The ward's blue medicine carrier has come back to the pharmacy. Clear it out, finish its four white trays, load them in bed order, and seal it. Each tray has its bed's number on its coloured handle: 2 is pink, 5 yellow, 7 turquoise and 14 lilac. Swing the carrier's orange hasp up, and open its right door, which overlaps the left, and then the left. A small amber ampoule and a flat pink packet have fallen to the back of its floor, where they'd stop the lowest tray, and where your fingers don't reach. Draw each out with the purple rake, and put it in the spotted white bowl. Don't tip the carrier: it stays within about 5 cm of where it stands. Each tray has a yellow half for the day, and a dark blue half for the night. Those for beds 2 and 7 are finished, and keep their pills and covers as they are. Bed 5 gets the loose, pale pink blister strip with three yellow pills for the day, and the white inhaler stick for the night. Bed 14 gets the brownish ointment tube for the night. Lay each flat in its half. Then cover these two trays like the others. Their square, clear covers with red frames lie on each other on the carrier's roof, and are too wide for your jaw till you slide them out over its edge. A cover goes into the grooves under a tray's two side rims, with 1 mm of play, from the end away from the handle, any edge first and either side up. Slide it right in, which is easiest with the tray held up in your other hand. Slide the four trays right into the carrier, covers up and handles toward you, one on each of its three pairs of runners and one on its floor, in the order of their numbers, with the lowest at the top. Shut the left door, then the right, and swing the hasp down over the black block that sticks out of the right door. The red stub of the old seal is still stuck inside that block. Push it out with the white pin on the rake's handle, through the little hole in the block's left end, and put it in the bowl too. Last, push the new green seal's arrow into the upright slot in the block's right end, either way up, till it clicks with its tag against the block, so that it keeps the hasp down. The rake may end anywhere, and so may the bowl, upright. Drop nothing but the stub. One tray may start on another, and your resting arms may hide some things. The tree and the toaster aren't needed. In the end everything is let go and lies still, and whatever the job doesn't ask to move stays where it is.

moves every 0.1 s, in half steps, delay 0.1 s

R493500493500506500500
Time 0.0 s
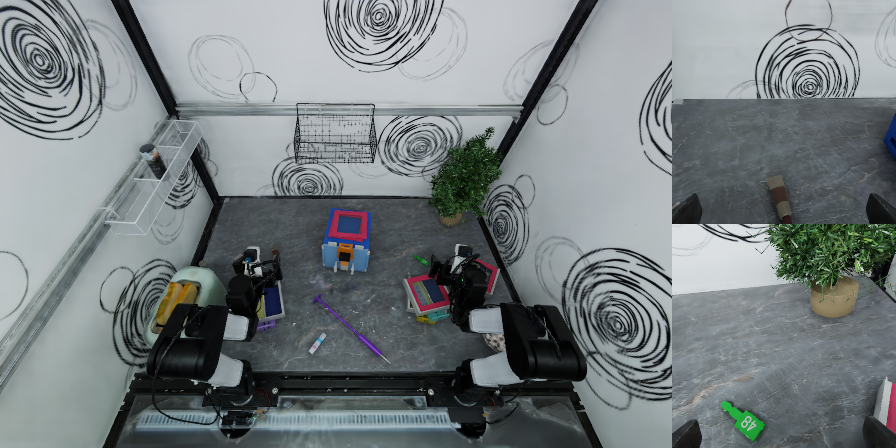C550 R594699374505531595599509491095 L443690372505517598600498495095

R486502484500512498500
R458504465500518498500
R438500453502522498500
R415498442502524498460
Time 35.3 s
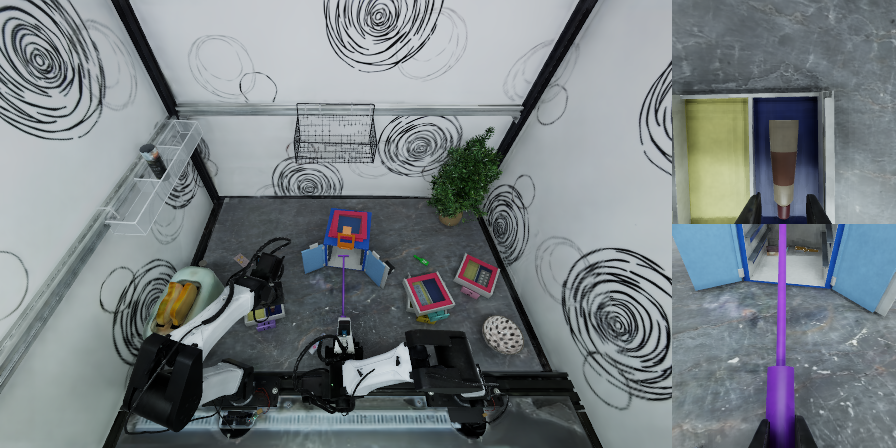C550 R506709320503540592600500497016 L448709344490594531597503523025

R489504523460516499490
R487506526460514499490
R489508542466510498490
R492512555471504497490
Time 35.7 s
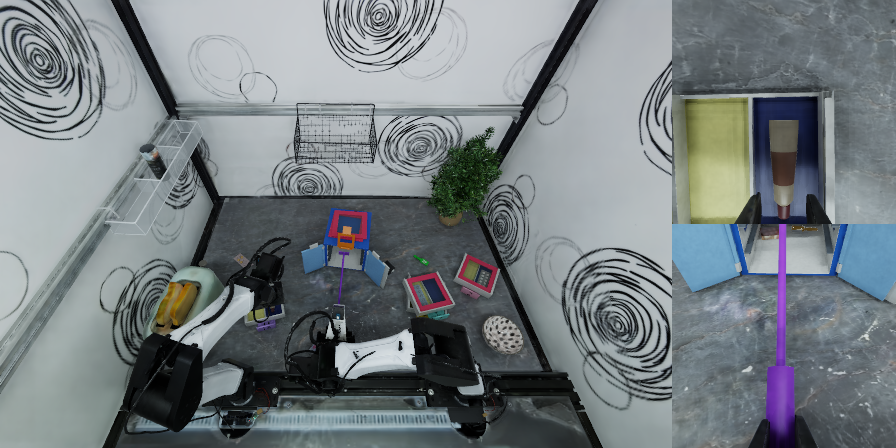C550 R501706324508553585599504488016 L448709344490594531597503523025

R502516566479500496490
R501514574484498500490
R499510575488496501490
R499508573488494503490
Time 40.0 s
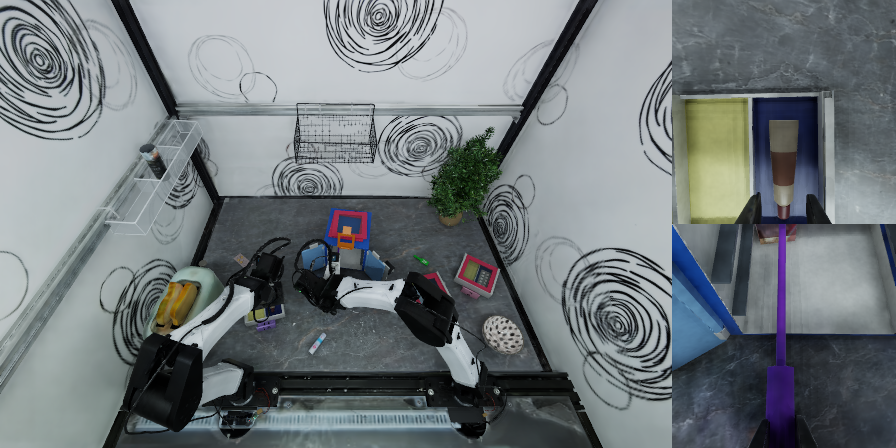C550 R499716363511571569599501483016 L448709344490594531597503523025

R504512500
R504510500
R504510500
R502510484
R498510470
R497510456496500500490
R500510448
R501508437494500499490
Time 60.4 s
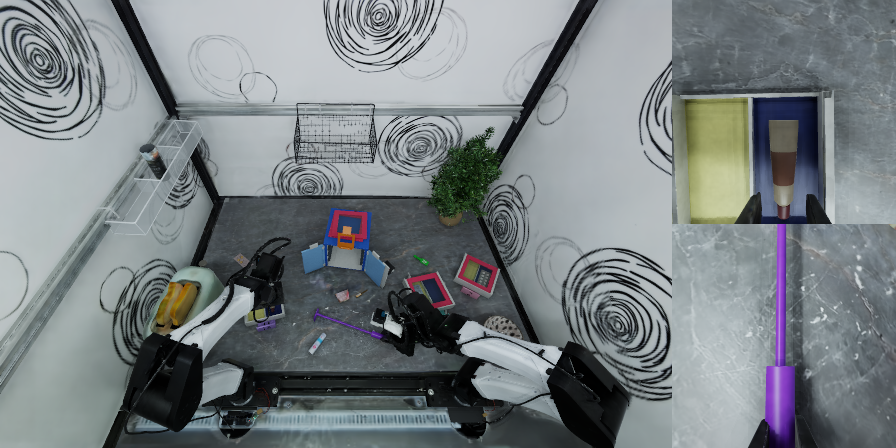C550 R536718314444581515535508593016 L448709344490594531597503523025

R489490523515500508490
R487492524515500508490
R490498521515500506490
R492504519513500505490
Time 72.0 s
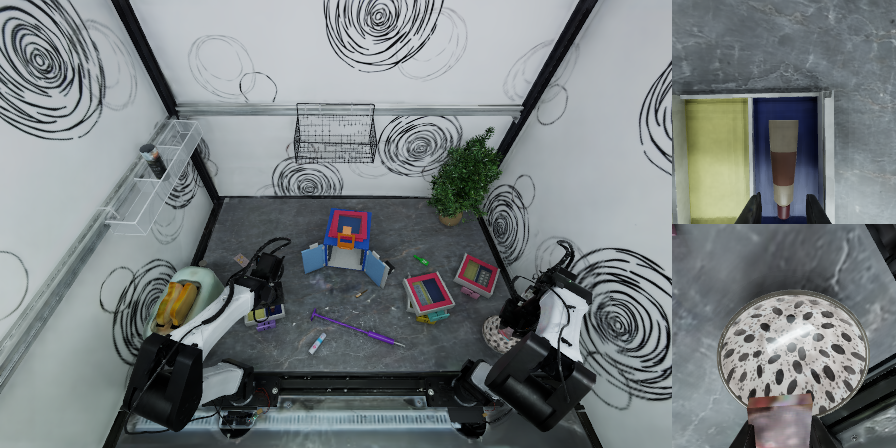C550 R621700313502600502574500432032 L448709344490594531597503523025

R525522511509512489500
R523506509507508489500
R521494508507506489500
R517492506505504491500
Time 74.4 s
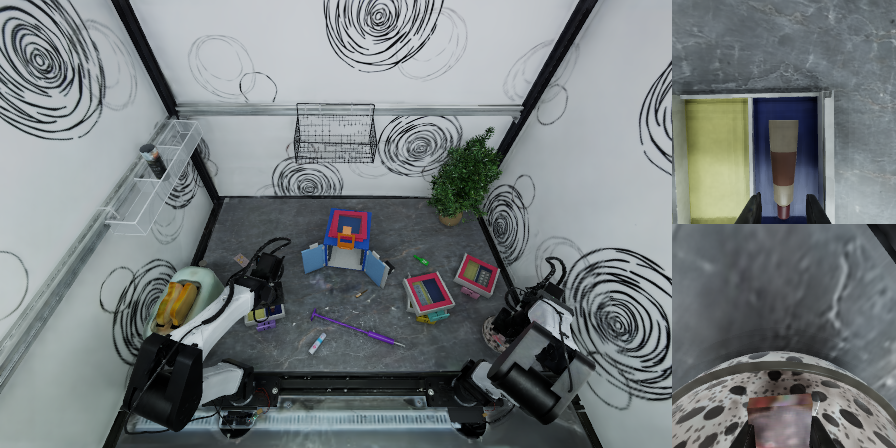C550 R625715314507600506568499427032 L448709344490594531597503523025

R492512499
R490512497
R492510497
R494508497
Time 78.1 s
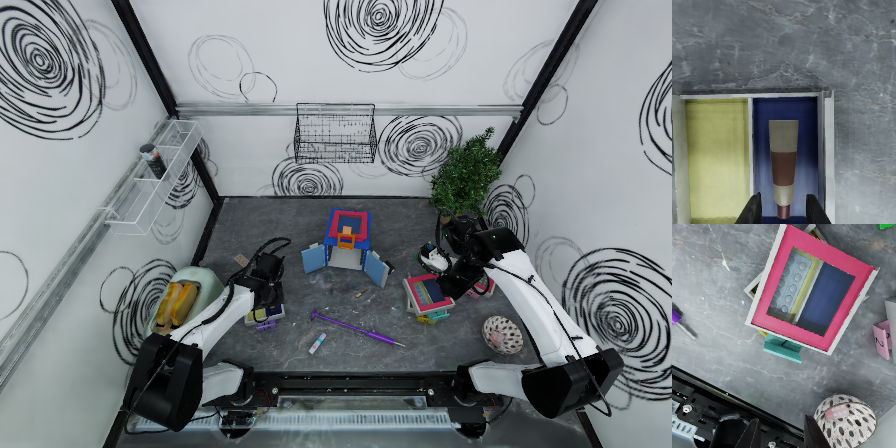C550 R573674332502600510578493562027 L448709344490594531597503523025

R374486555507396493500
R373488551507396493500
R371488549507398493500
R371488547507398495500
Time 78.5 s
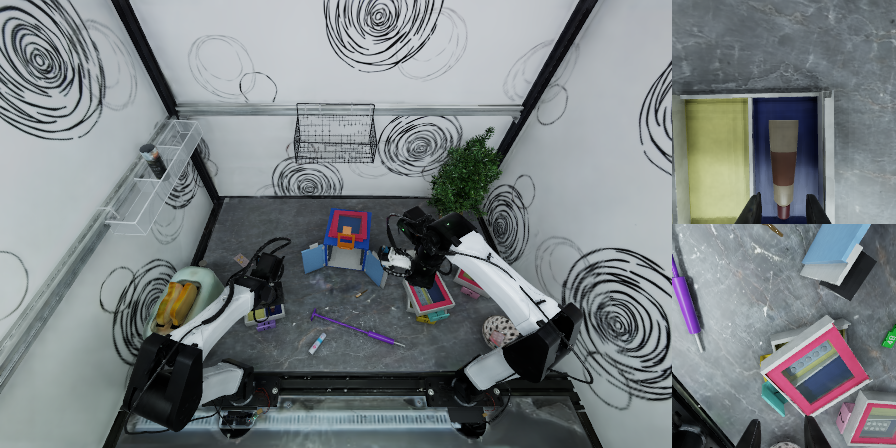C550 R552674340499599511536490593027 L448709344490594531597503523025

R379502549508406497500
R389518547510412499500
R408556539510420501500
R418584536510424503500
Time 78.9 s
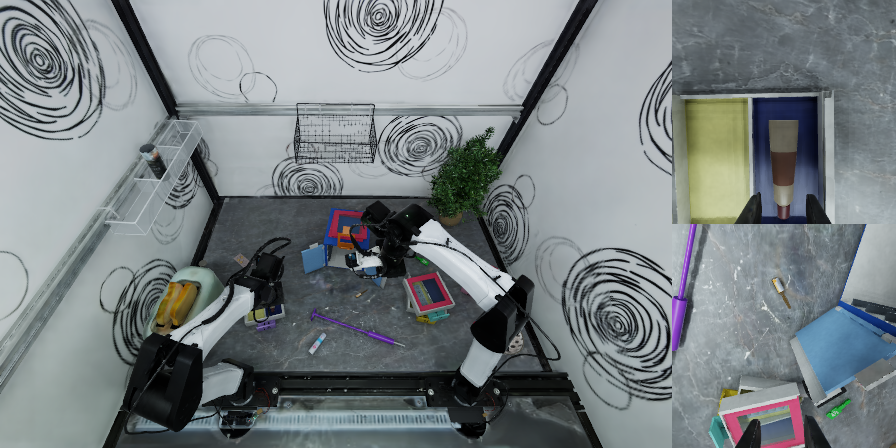C550 R533677348496599513491487599027 L448709344490594531597503523025

R431618528508428503500
R439642525506430501500
R448638520504440502500
R452620518504450502500
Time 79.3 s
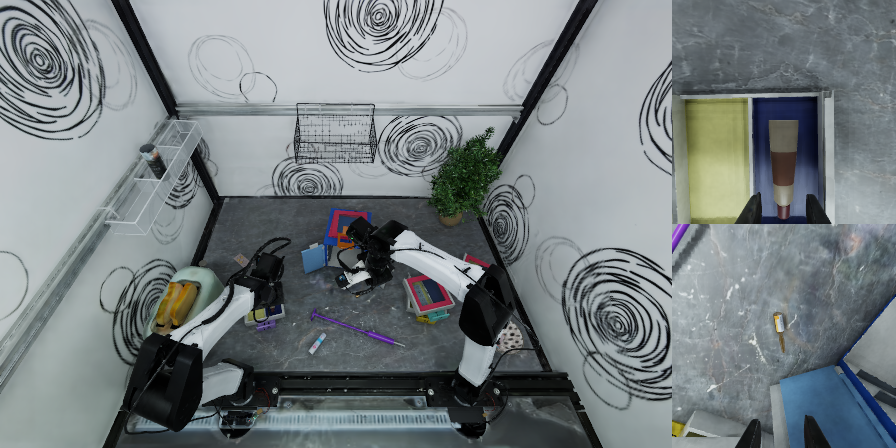C550 R526697350495599511459488590027 L448709344490594531597503523025

R465586510502468504500
R478568501498480502500
R486540498498488502500
R488522497498492502500
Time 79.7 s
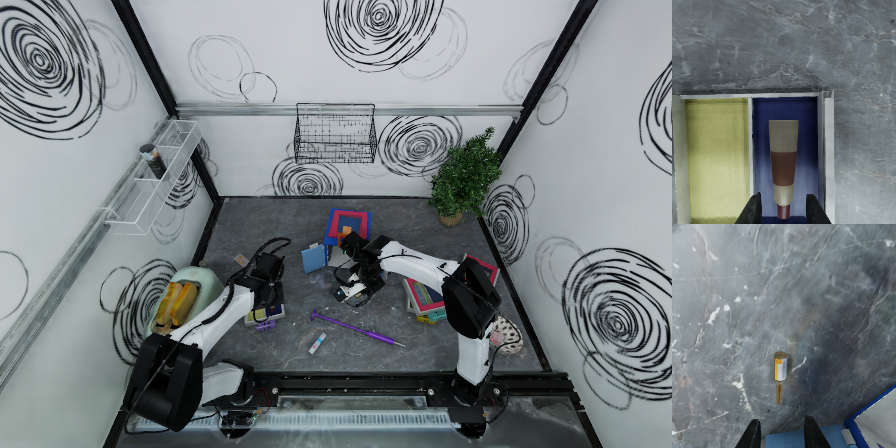C550 R524712351495599510446489584027 L448709344490594531597503523025

R490508497498494504500
R491506493496494502500
R495506491496496500500
R495506491496496500500
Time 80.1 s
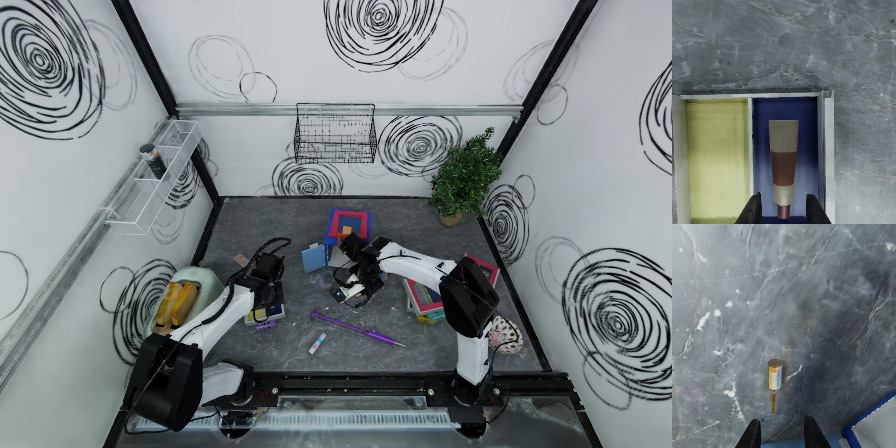C550 R523713352494599511445487583027 L448709344490594531597503523025

R497506490
R497506492
R500504496
hold
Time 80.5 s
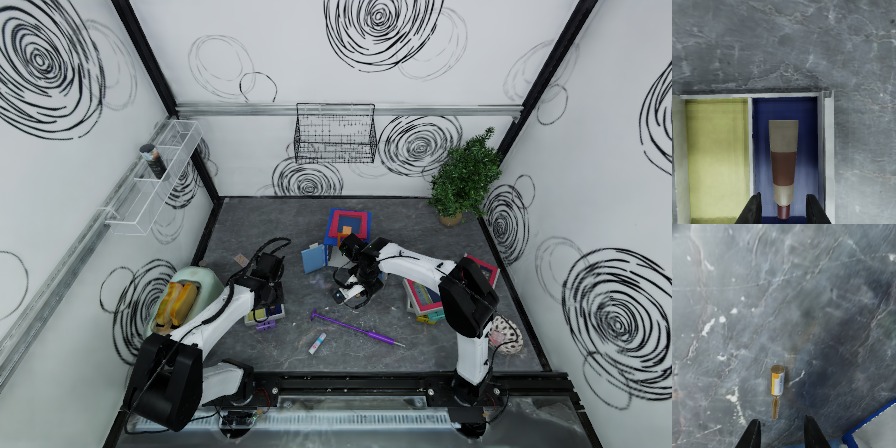C550 R522713351493599510444488582027 L448709344490594531597503523025

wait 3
R498512502500506502500
R495524507502510502500
R497538506502512502500
R497544506502514502500
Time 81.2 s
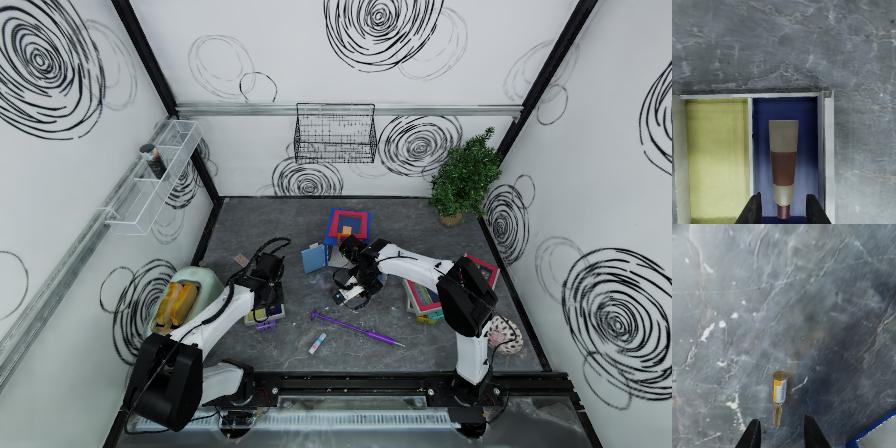C550 R522716351493599509445489582027 L448709344490594531597503523025

R498536504502510502500
R499526506502508502500
R497514506502506502500
R497506506502506502500
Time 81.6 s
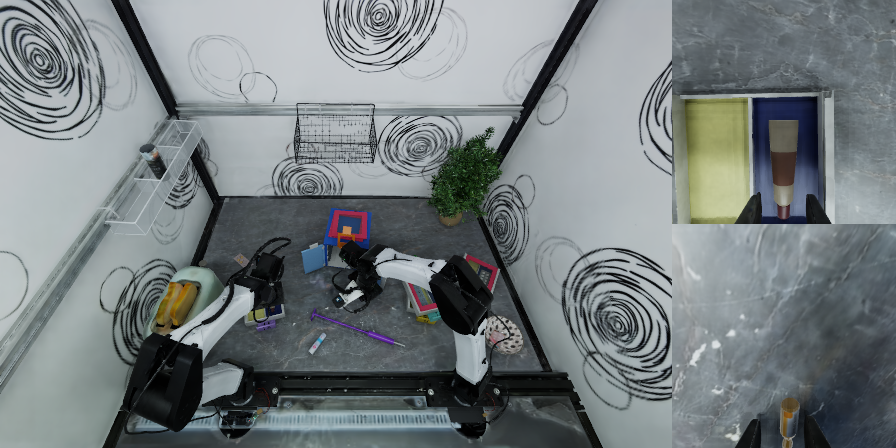C550 R523721350494599508447490584027 L448709344490594531597503523025

R497504506502506502500
R498502504
R498502504
hold
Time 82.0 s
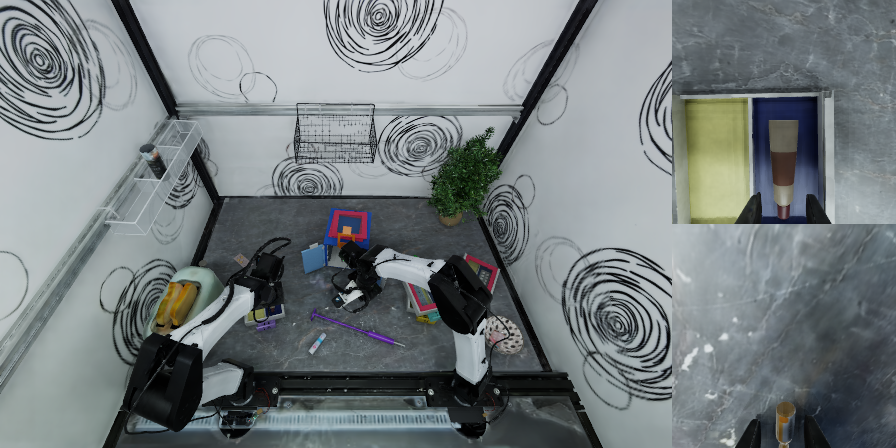C550 R522722351494599509447489584027 L448709344490594531597503523025

hold
hold
hold
hold
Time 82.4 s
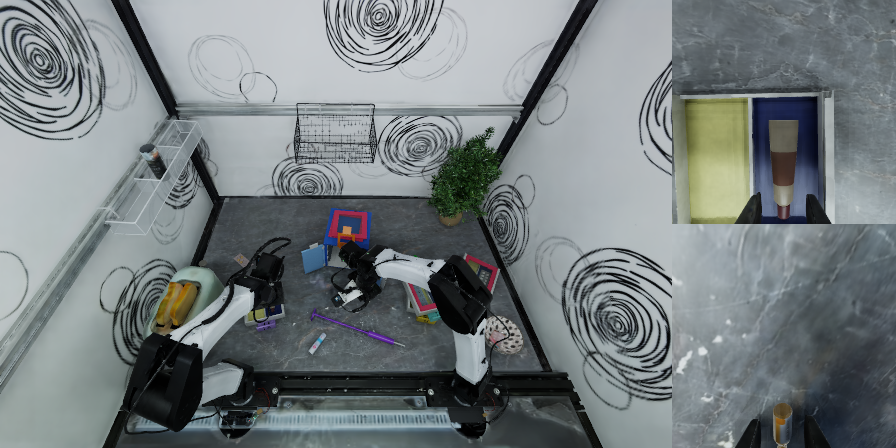C550 R522722351493599509449489585027 L448709344490594531597503523025

hold
R502500500502500498480
R502500500500500498480
R502500500500500498491
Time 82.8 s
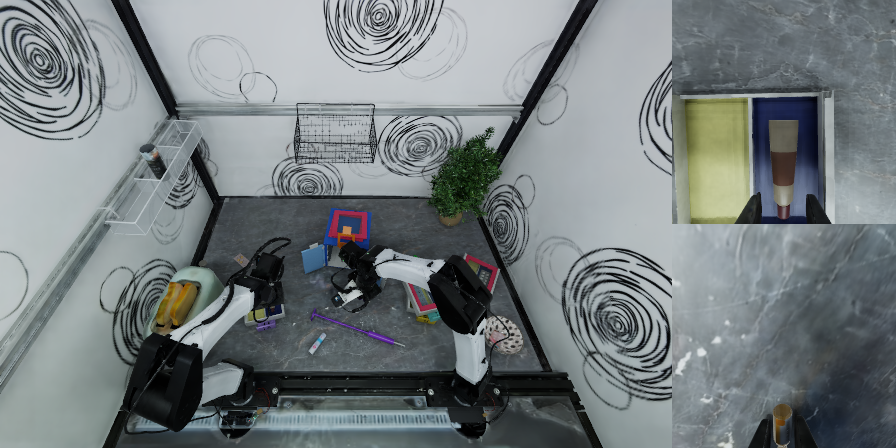C550 R522722351493599509449489585012 L448709344490594531597503523025

hold
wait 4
R507480495498500496500
R513462488495502495500
R521420487496512496500
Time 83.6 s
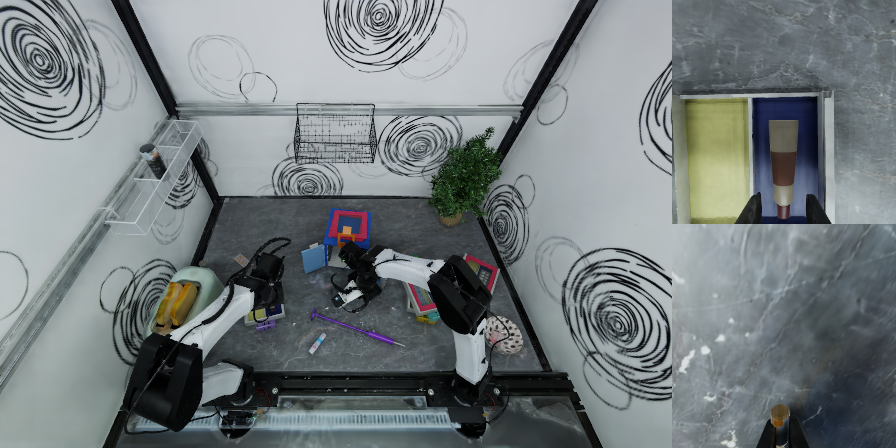C550 R523722350495600508449490585009 L448709344490594531597503523025

R525384489500520500500
R529342489504530504500
R535314486509538507500
R537304486511542509500
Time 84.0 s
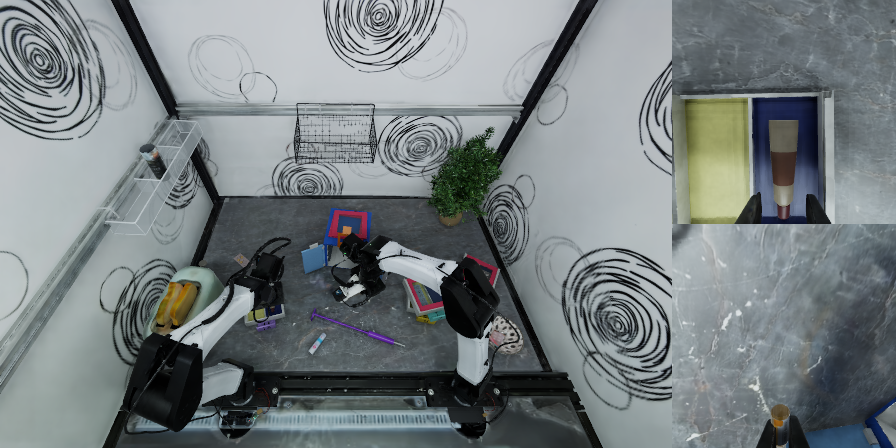C550 R525708349497600508456492590009 L448709344490594531597503523025

R542310481511544509500
R546334484511548509500
R551356488513552511500
R567392490518560514500
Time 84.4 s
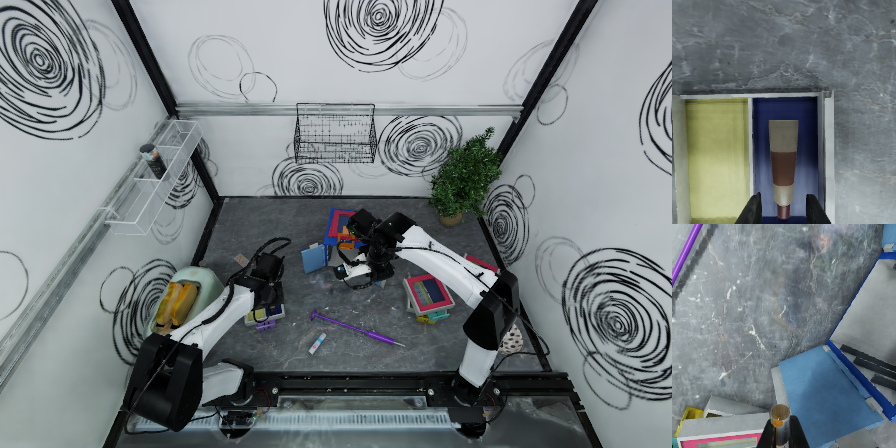C550 R526682349494598516472483595009 L448709344490594531597503523025

R578416493522568518500
R601446488527582521500
R615468486529590523500
R627486483531596523500
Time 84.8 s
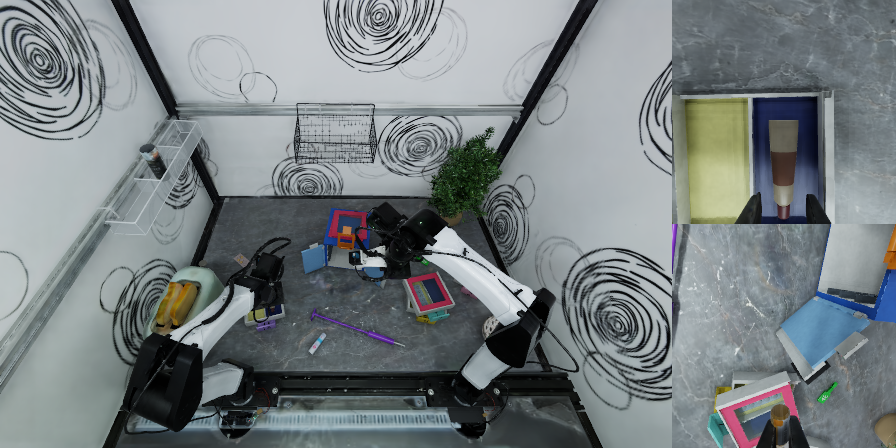C550 R539670345496596526508474596009 L448709344490594531597503523025

R626486489535600524500
R622488492537600524500
R622488492537600524500
R622492490537592522500
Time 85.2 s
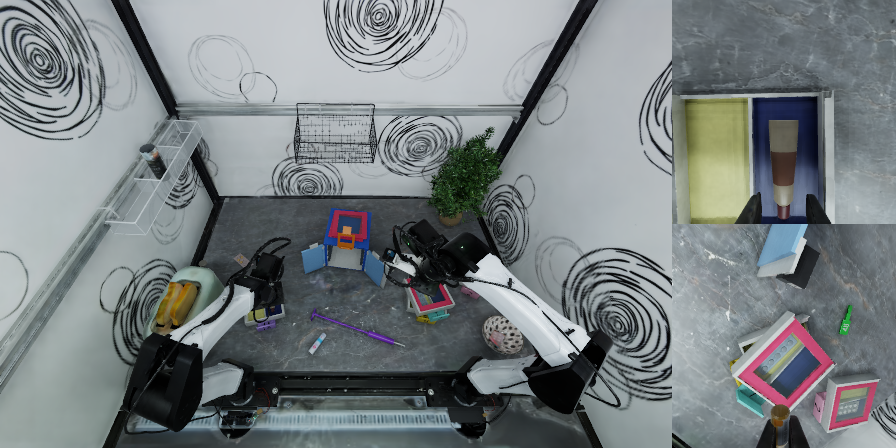C550 R560671339506593537552466578009 L448709344490594531597503523025

R619494486535586520500
R621492486536588518500
R621492488538592518500
R625492487538594518500
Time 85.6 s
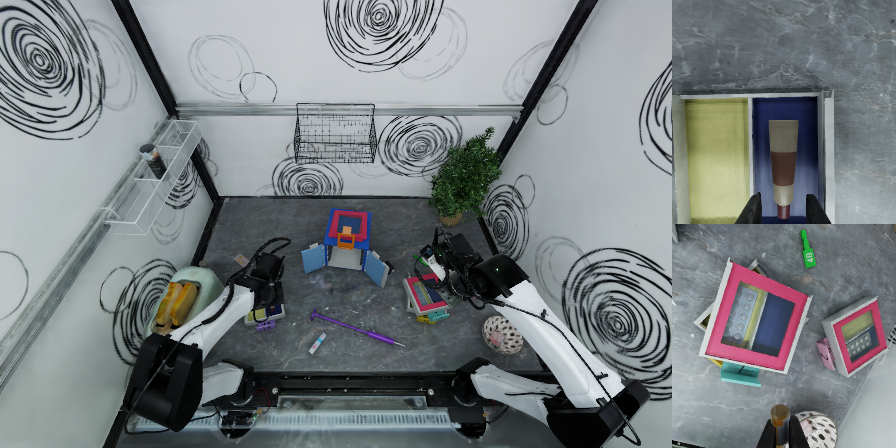C550 R580673334519589542582463543009 L448709344490594531597503523025

R627494487538596518500
R627492487540594515500
R623492487542592515500
R619492488542588513500
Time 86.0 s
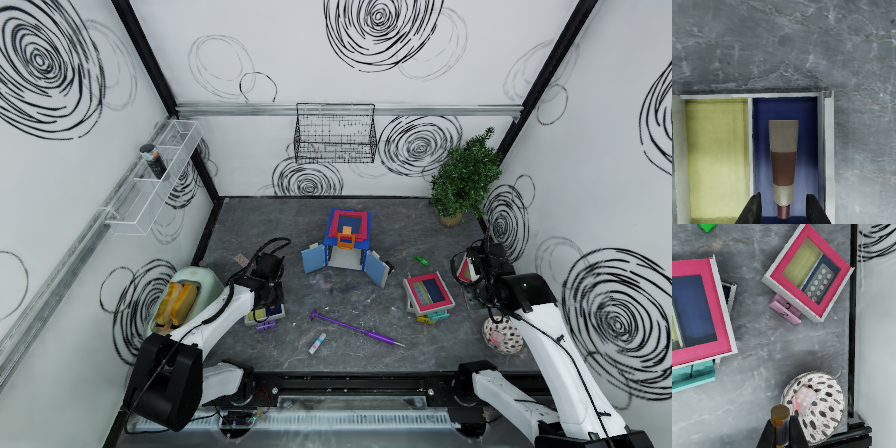C550 R600674329534586539594466492009 L448709344490594531597503523025

R617492488542584511500
R597506489540570511500
R579518489538558512500
R554548482538542514500
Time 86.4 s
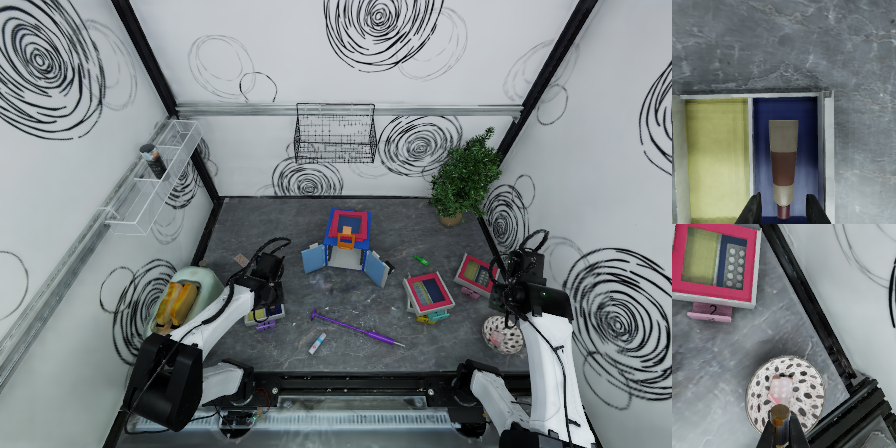C550 R619677323546584529581475446009 L448709344490594531597503523025

R542568477540532515500
R527578477542520515500
R521574487540510511500
R513552511534498502500
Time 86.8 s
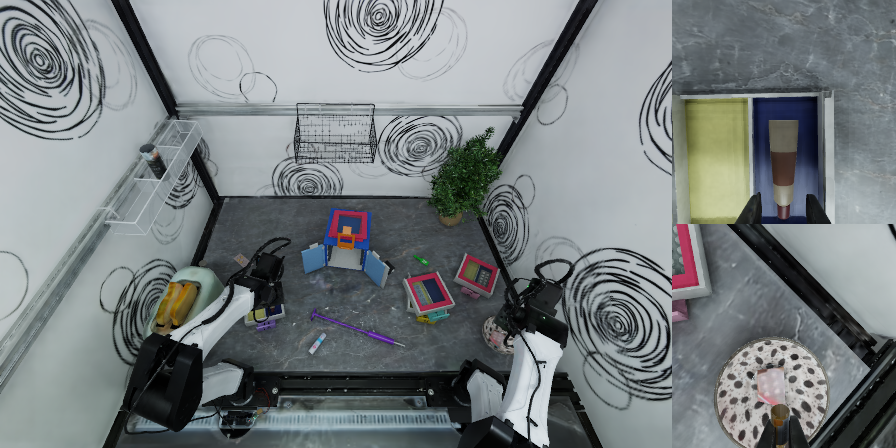C550 R624693313543586527566490426009 L448709344490594531597503523025

R513538527528490495500
R514506535523488489500
R518486532520490486500
R521474528518494486500
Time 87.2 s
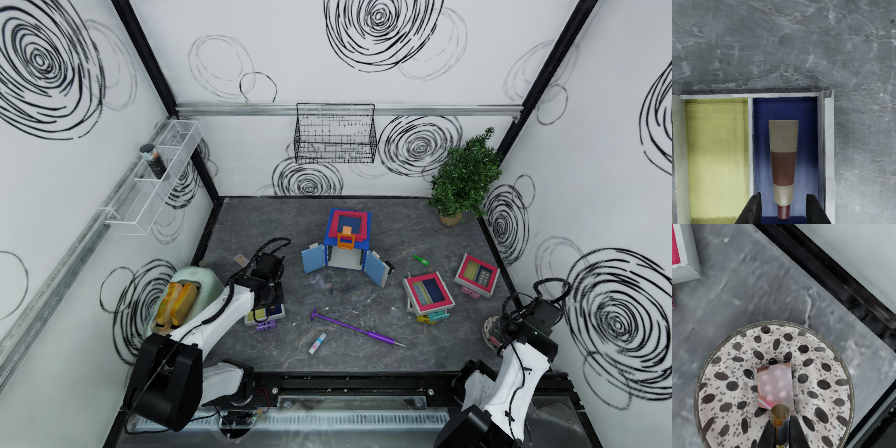C550 R624703313538587532566499425009 L448709344490594531597503523025

R519476522516496486500
R516478518513496488500
R516480516513496488500
R514484512509498489500
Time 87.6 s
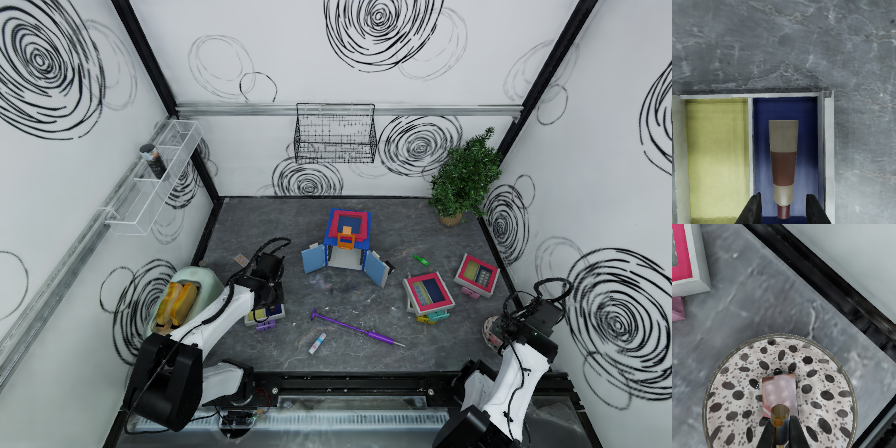C550 R625701314540584536567500426009 L448709344490594531597503523025

R509488509507498493500
R505494505
hold
hold
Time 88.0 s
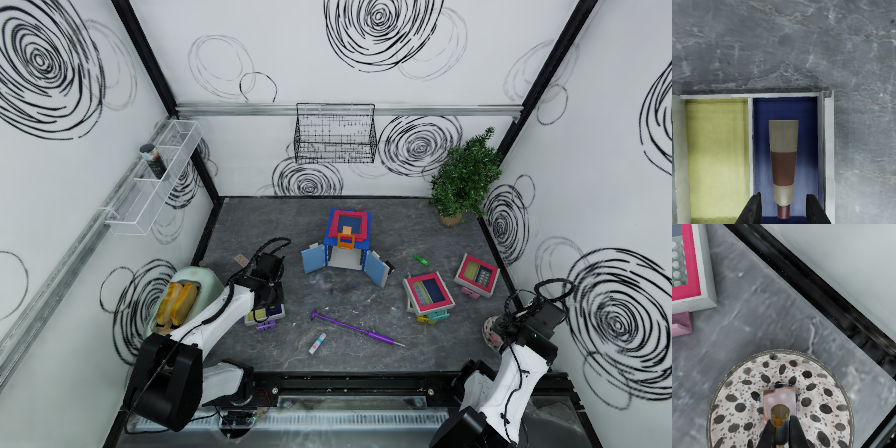C550 R626699316542581540568500427009 L448709344490594531597503523025

hold
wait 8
R498518498
R498534498498500500500
R500550500
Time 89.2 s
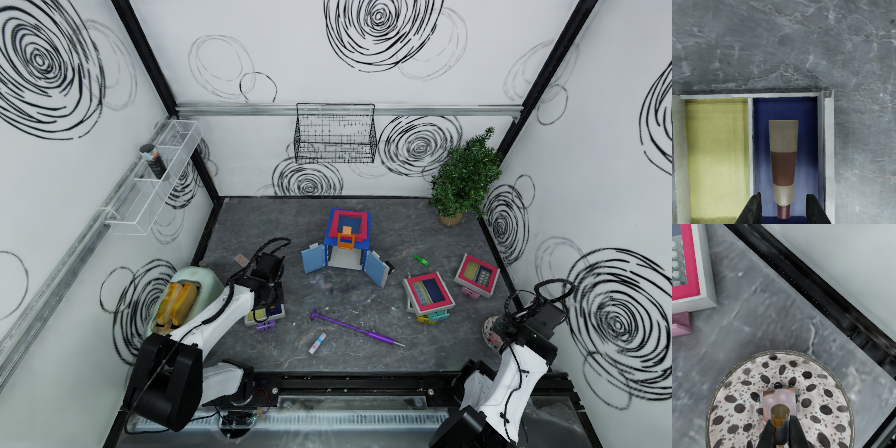C550 R626701315542582539568500427009 L448709344490594531597503523025

R504550504
R509542509503500494500
R511534511505500491500
R514514512507502491500
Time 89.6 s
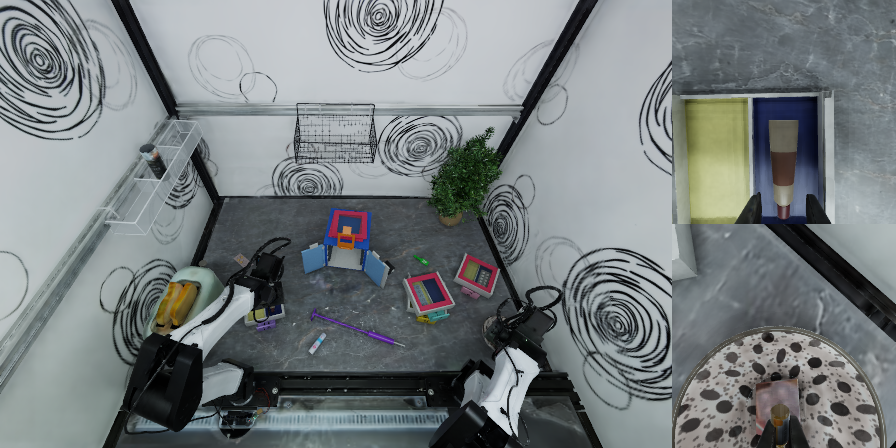C550 R625711314539584537568500427009 L448709344490594531597503523025

R512500513505500491500
R512490513505500493500
R509490511503500494500
R507494507
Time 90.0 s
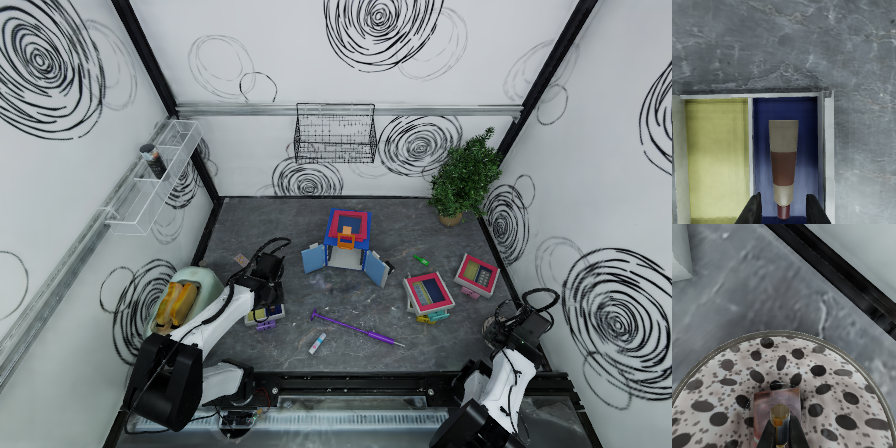C550 R626713315541582539568500427009 L448709344490594531597503523025

R505494505
R504496504
hold
hold
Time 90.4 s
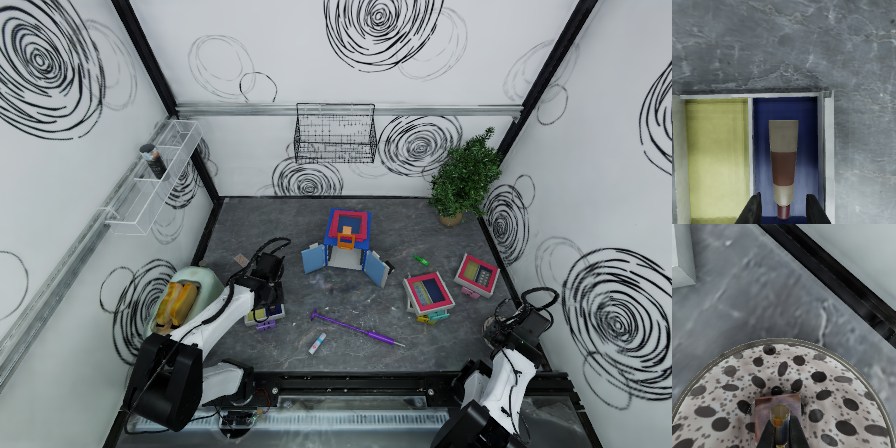C550 R626713316542582539569499427009 L448709344490594531597503523025

hold
hold
hold
R500498500500500500509 L511488509502508498500
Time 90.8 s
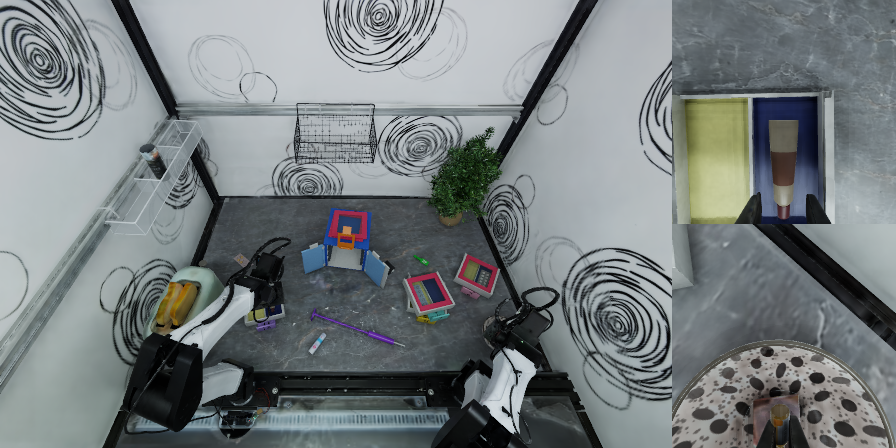C550 R626713316543582539568499427009 L448709344490594531597503523025

R500498500500500500509 L522478518504518498500
R500498500500500500507 L539450542511532493500
L552424562517544490500
L568398583523556487475
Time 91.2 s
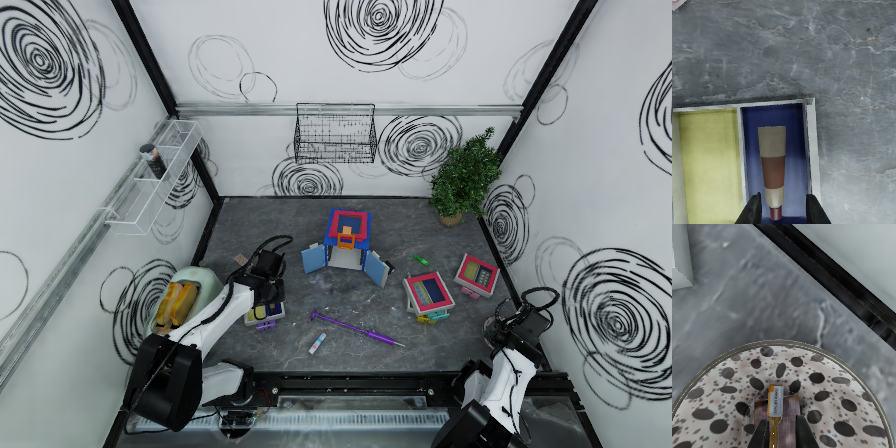C550 R626713316543582539568499427017 L450705347494593535599500516025

L581386589525564487475
R500480500 L586378595527570487492
R500462500502500502500 L586376597529570487500
R498436502 L589386602533574486500
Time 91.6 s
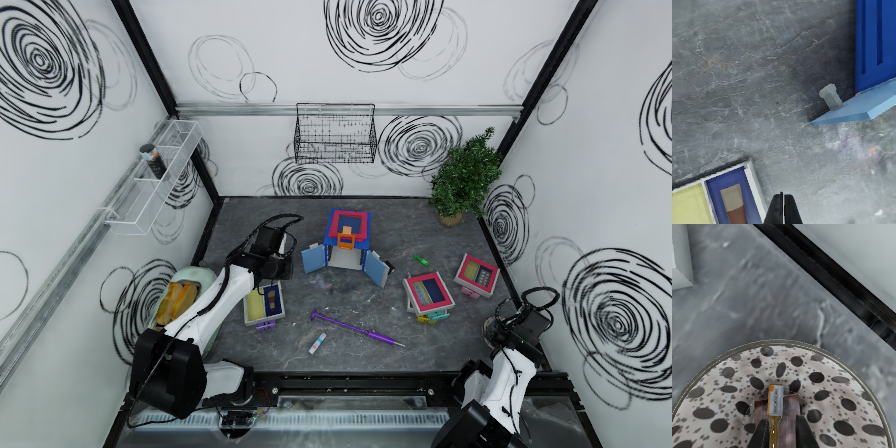C550 R626712316543582539568499427017 L462687362512587548599494487000

R494422501 L593396604539576485500
R479436509503496510513 L600430611542580483500
R464456516502492520513 L605454619548584482500
R436482536506486536507 L607480624548586480500
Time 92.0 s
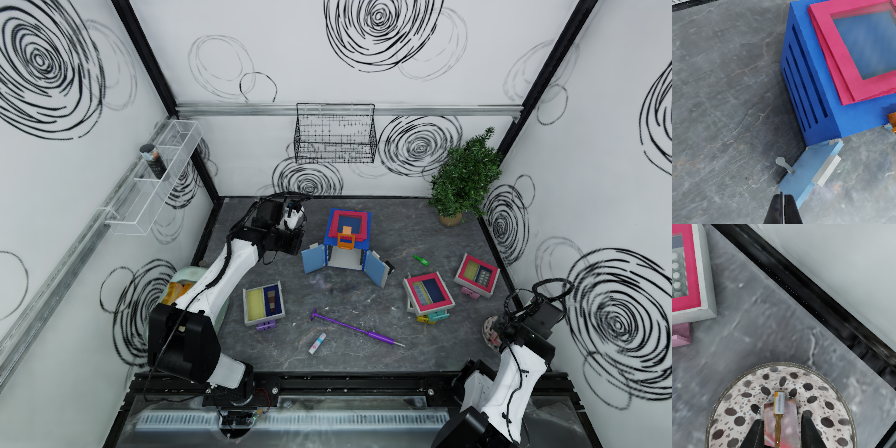C550 R627699318544579542568501427026 L474675379535578552588492453000

R418492554510482547500 L606490627550586480500
R396490577517478558500 L592488614548576480500
R382482590524476566500 L580482599544566483500
R368462614535474578500 L563482571537548486500
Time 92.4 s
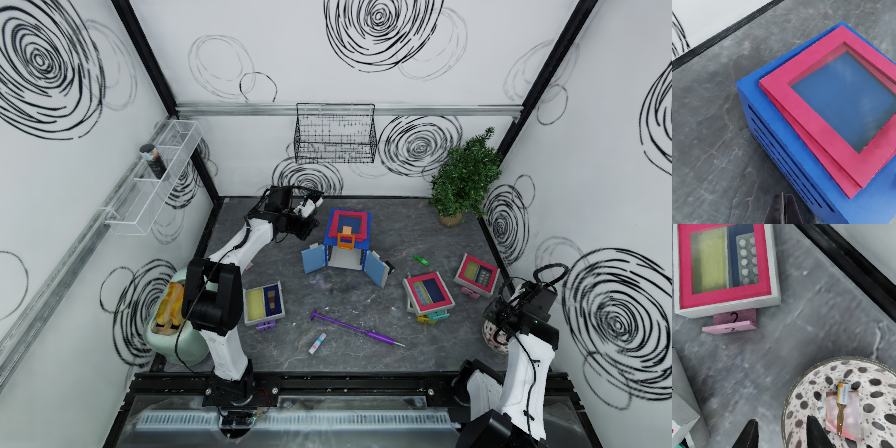C550 R615696327521584549575518436030 L487681398558568546565495425000

R358446630545476589500 L553486554531534486500
R361434639549474589500 L545506523519522490500
R365426639548472585500 L547520507511516493500
R371418634550468581500 L536512502509512493500
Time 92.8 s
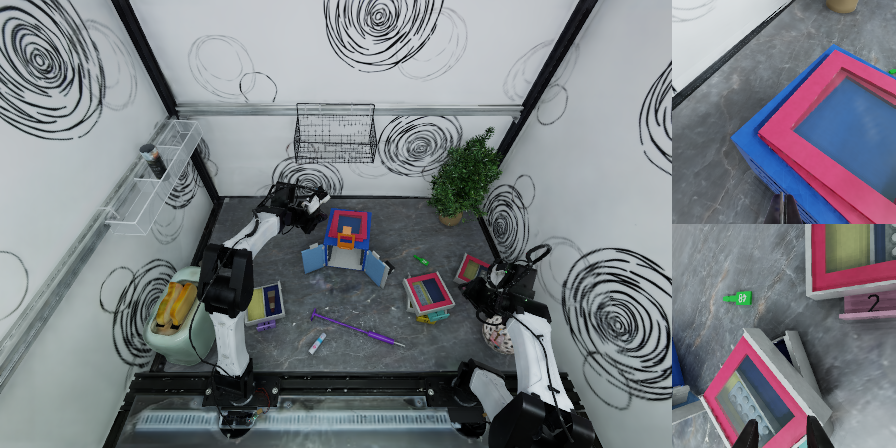C550 R595693345480576562567556452030 L493683405566561544555501416000

R375412634551466577500 L530506498507510493500
R374404628553466576500 L518506500504508496500
R375404621553464576500 L512506501504506496500
R377412605549462575500 L512506499502506496500
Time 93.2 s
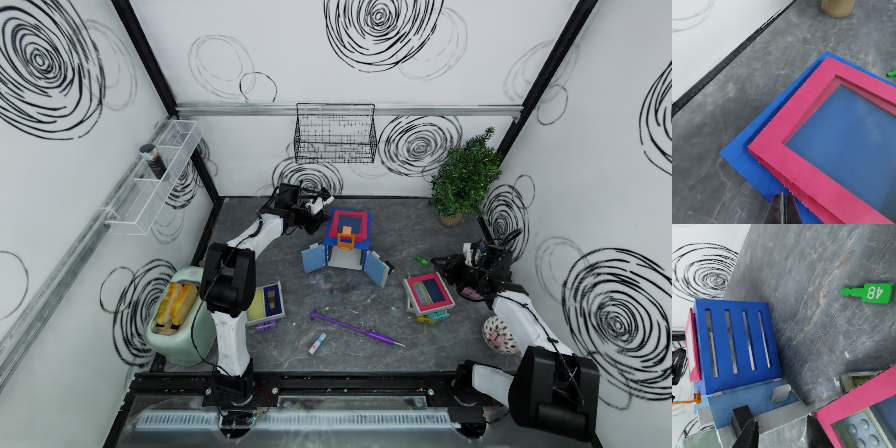C550 R576686365446550567545585473030 L495683405567560544553502415000

R380418595547462573500 L512506499502506496500
R395428579540466564500 L510508499502506496500
R407436567537470556500 L508506497500506496500
R426448557531480543500 L506504497
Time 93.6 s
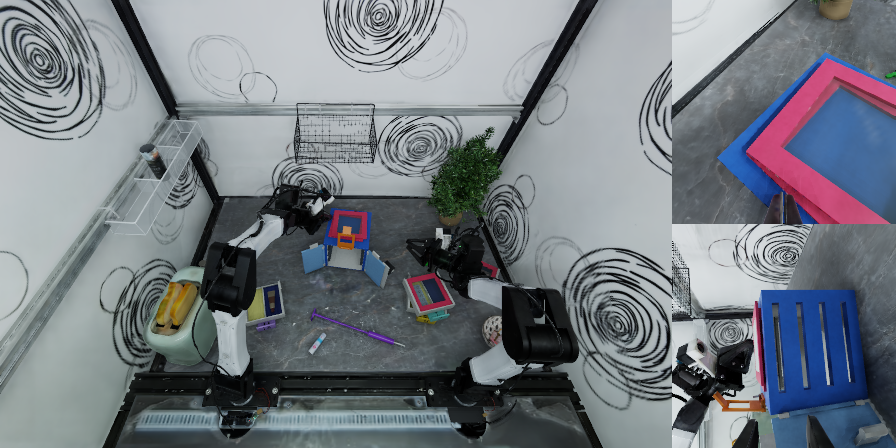C550 R558685381424520562516598487030 L496684406569558543552502415000

R445452549530488531500 L504498498
R458468535524492517500 L502496500
R463492529515494508500
R478500515510498503500
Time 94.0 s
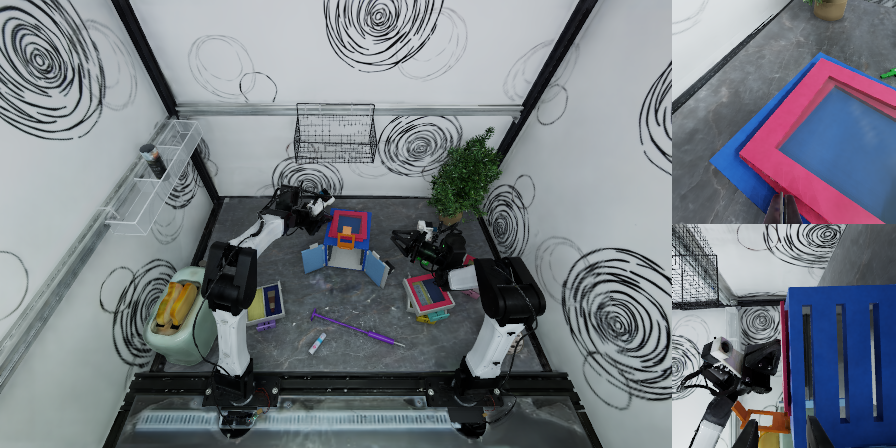C550 R548684388417504556501600495030 L497684405570558542550501414000

R491498507508500501500
R500494504508502501500
R504494504506502499500
R502498504
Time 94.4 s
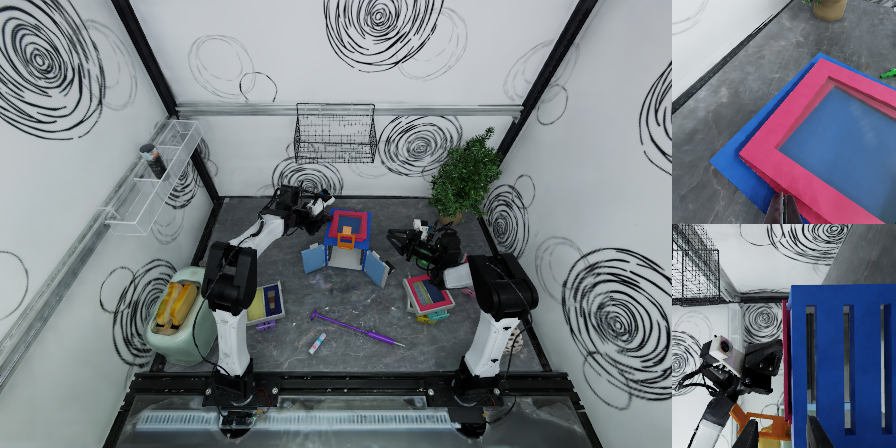C550 R546684389417502555500600496030 L497684405570558542550501414000

R502500504
R502498504
R502500504
hold
hold
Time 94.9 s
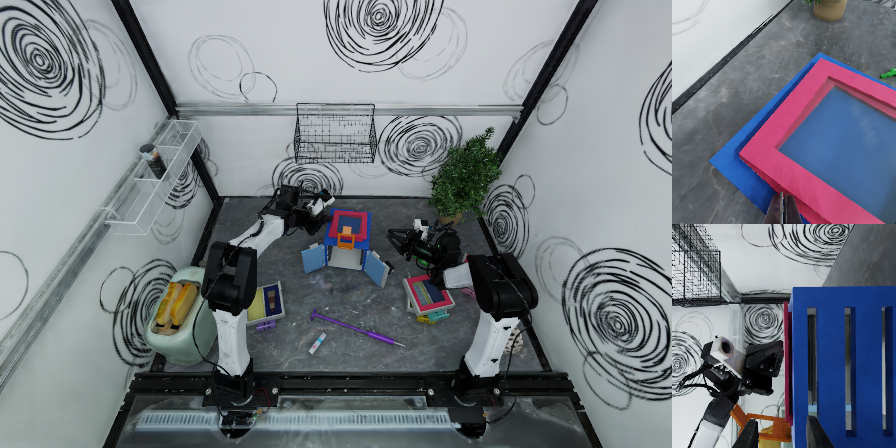C550 R546684390417502556500600497030 L497684405570558542550501414000

hold
hold
L504498498
L509498495
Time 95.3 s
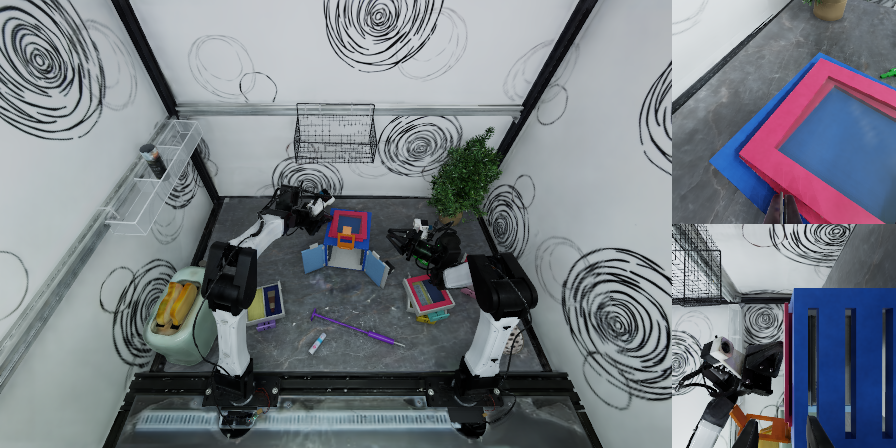C550 R546684390417502556500600498030 L497684405570558542550501414000

L515498492500502500500
L515498492500504500500
L517498490
L519498490
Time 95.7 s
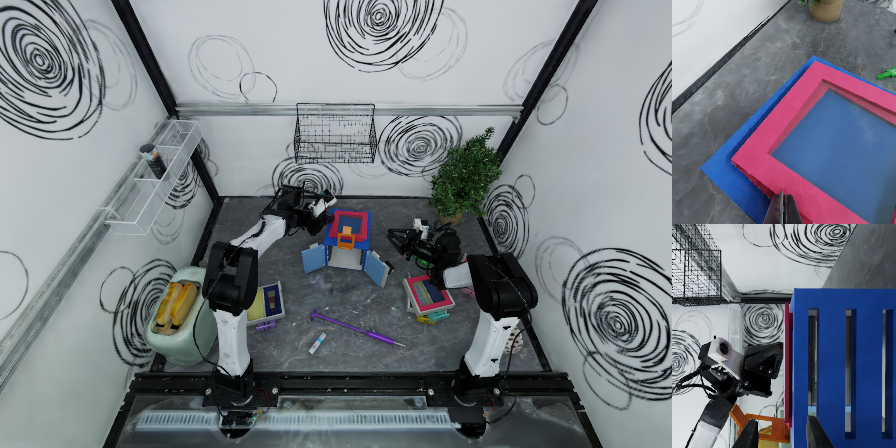C550 R546684390417502556501600498030 L499684405571558541549502413000

L513500492
L507500495
hold
hold
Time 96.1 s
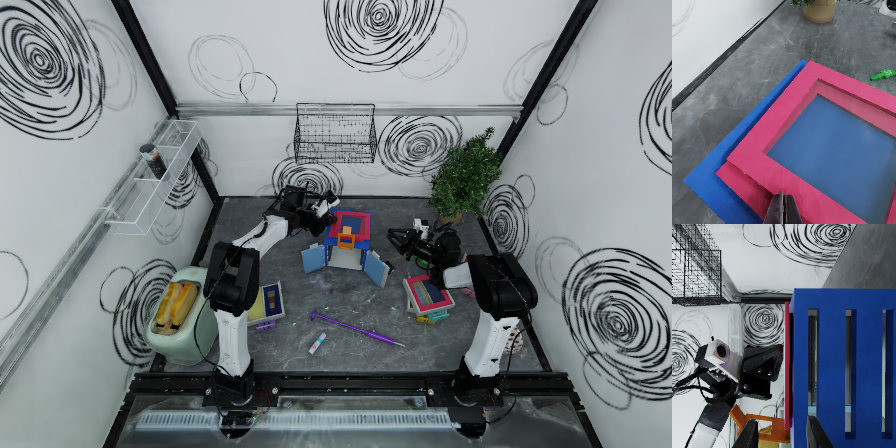C550 R546684390417502556501600498030 L501684403571557540548502412000

hold
L500504500
L500508500498500502500
L500508500
L500506500
L500508500
L500508500
L508506497
L514506496498502500500
L521506493498504500500
L523506493498506500500
L525506493
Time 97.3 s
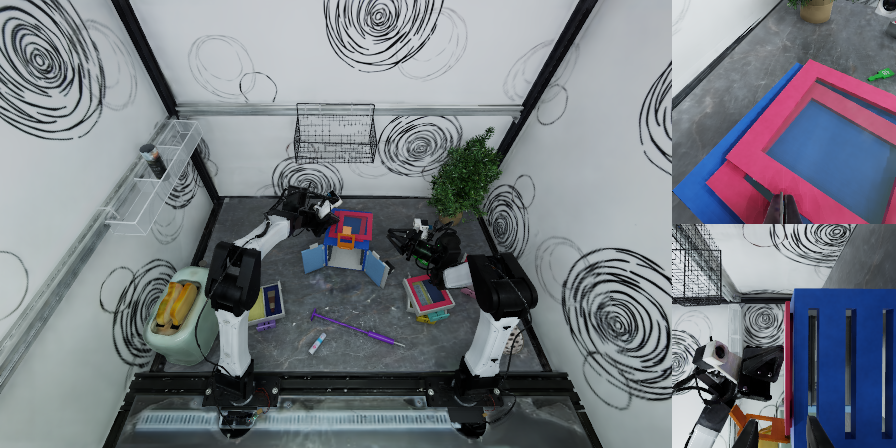C550 R546684390417502556501600498030 L503684403572558539546502411000

L525506491498506500500
L523506491
L521506491498504500500
L513506494
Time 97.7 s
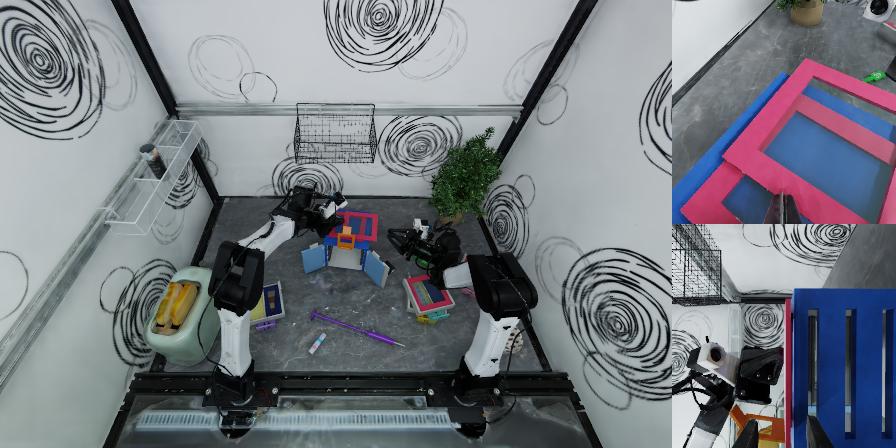C550 R546684390417502556501600498030 L508684402573558537544503410000

L506506497
L500506500
L498506500
L498506500
L498506500
L498506500
L498506500
L498506500
L498506500
L498506498
L498506498
